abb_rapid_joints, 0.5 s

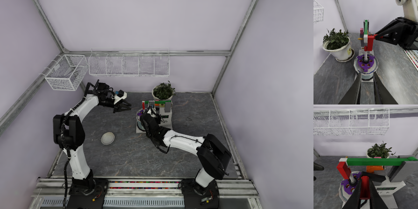R joints 52 92 58 13 48 18, 370 -35 237, 98 4 -22, 3 -100 -3, 17. L joints -6 113 96 -52 65 68, 407 109 223, 5 -92 -39, -100 -5 -1, 24. Camera -132 -64 886, 64 0 -77, 0 -100 0
T_ROB_R: MoveAbsJ [52.5,92.0,57.6,12.9,48.0,17.7], vmax, fine, tool0;
T_ROB_R: g_MoveTo 16.9;
T_ROB_L: MoveAbsJ [-5.8,112.9,96.2,-52.4,65.3,67.7], vmax, fine, tool0;
T_ROB_L: g_MoveTo 23.7;

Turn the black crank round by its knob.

T_ROB_R: MoveAbsJ [50.9,87.7,59.1,8.4,48.6,17.3], vmax, fine, tool0;
T_ROB_R: g_MoveTo 13.6;
